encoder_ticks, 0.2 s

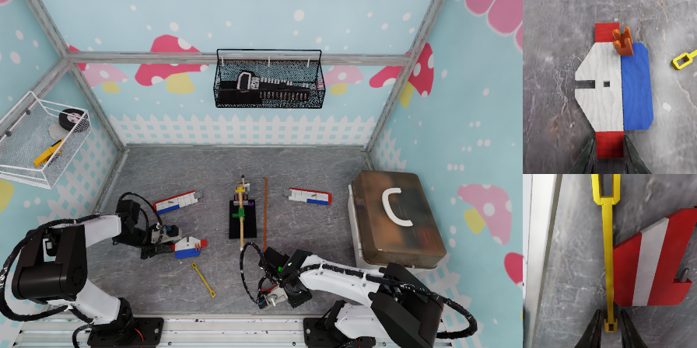R joints 54 73 32 -50 5 -61, 107 -182 14, 6 -8 -100, 90 43 2, 19. L joints 6 92 41 -35 35 86, 252 234 14, 11 -57 -82, -99 -17 -1, 25. Camera -117 -75 883, 63 -1 -78, 0 -100 1
2668,2881,2413,1478,2108,1358,19,2116,3100,2512,1653,2448,3021,25

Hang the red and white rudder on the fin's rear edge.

2668,2882,2413,1478,2108,1356,19,2116,3100,2512,1653,2448,3021,13
